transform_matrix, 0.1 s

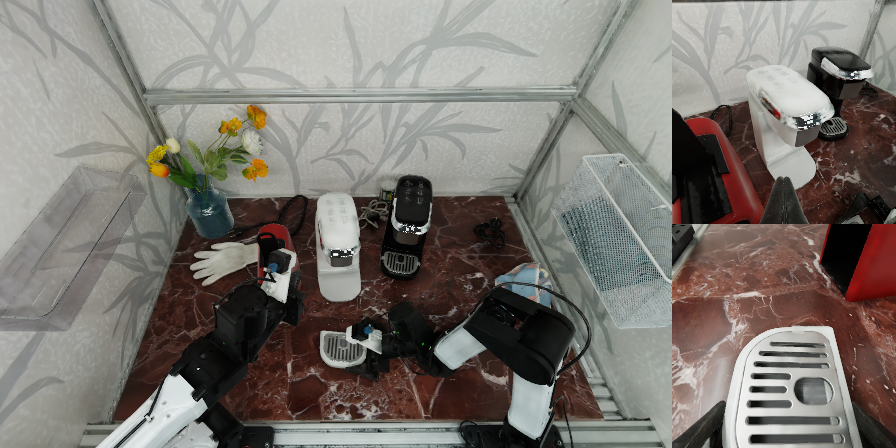R 199 32 13, 9 86 -50, 100 -10 1, 84. L 262 147 262, 87 -40 -27, -42 -91 -1, 0. Camera -108 63 861, 65 1 -76, 0 -100 -1
right matrix: 0.043 0.995 0.089 0.199 0.496 -0.098 0.863 0.032 0.867 0.007 -0.498 0.013; gripper: 0.084
left matrix: 0.243 -0.420 0.874 0.262 -0.122 -0.907 -0.402 0.147 0.962 -0.008 -0.272 0.262; gripper: 0.000

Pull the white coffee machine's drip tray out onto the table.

right matrix: 0.007 0.993 0.116 0.205 0.471 -0.105 0.876 0.039 0.882 0.048 -0.468 0.010; gripper: 0.078
left matrix: 0.243 -0.420 0.875 0.262 -0.121 -0.908 -0.402 0.147 0.962 -0.009 -0.271 0.262
